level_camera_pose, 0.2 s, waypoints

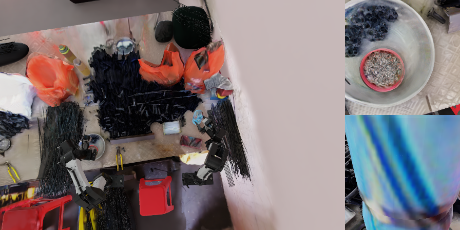R 188 1303 322, -63 11 77, 77 -6 64, 62. L -534 1282 104, 4 97 24, 99 0 -17, 93. Camera 1419, 0 96 26, 100 0 0
R547826330437511577577494564062 L367821276504597524599500483093

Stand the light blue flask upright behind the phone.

R545830327432512572573502569021 L367821276505597524599500483094
